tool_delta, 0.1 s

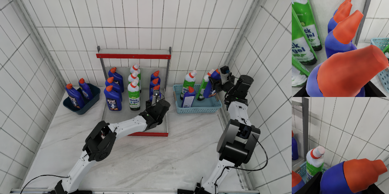R 384 603 666, -33 10 94, 89 -30 35, 61. L 55 754 605, 1 34 94, 100 -1 0, 67. Camera 900, 0 76 65, 100 0 0

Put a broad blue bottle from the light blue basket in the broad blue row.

R500500500500500500460 L500500500500500500466
